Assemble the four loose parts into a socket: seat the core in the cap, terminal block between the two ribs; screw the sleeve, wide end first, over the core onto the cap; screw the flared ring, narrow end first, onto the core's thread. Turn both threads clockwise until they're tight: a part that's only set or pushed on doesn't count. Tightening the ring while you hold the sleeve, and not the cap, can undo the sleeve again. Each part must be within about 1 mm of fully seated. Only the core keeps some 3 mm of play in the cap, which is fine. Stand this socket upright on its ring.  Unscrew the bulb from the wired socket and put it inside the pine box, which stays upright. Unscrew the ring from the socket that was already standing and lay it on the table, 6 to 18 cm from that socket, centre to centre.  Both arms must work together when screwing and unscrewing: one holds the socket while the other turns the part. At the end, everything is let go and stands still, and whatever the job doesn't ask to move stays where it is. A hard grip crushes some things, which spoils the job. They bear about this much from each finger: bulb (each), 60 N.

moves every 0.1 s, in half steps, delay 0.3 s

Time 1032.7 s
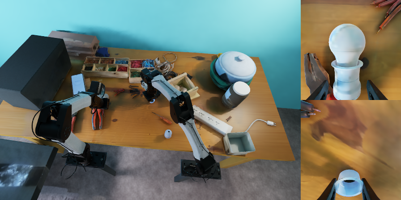C560 R508732380499600501585500553040 L431730368501594534600500496059

L500510496
L500508496
L499506494
L499504494
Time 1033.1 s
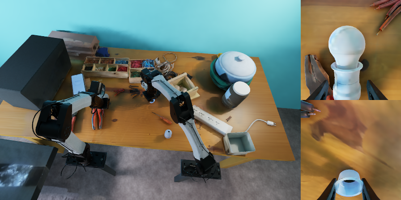C560 R508732380499600501585500553040 L431731369501594535600500496059

L499504494
L499504494
L499504494
L499504494
L499504494
L499504494
L499504494
L499504494
L499506490
L499508484
L499508484
L499508484
L499506488
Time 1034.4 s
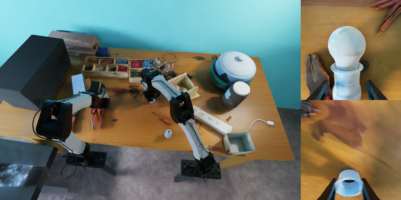C560 R508732380499600501585500553040 L431731369501594535600500496059

L499506486
L499508486
L499506486
L499506486
L499506486
R500498500500500500524 L499506486494500501493
R498498500500500500524 L499506486494500501493
R498498500500500500515 L501506486496500500486
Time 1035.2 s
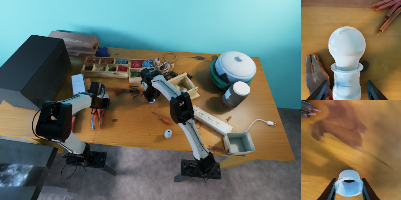C560 R508732380499600501585500553040 L431731369502593536600500496059

R498496502 L503506488496500498486
R500496502 L503504490496500498486
R498496502 L502494502500500500486
R498496502 L502492506502500498486
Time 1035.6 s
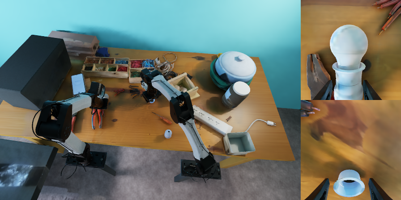C560 R508733379500600500585500553063 L430733367501594534600501496041

R496496504 L502492506502500498493
R498498504 L502492506502500500493
R498482504 L502476506502500500493
R500470500 L503458508
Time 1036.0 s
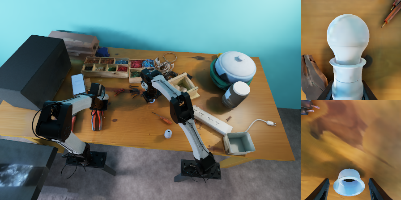C560 R508732379500600500585500553063 L430733366501594533600501496040

R498446498498500502500 L505434508506502499490
R499434492496502502500 L507412509510504499490
R494440480489508513506 L521412516524514498490
R489458469480514522506 L538422525538524497490
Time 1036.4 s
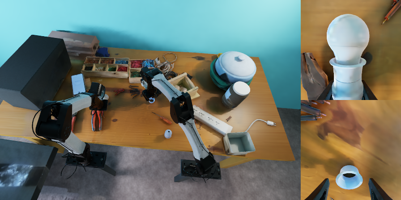C560 R507726381498600503585500553063 L430731364500596529600501496040

R483474459471518533507 L552442524546534496490
R475458464471522541500 L556456523548538498490
R467442469476522548506 L559456529552540498490
R461426469478522550500 L562448541558542495490
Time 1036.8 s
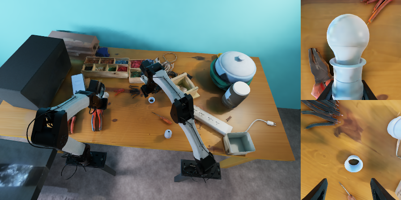C560 R505717379489599499587509549070 L434723362504594535599500487040

R453418470478520554506 L564440545564542493490
R448416476481520556500 L566436547566542493490
R450422474479518556500 L568432548566544493490
R450424474477516556500 L570430548568544492490
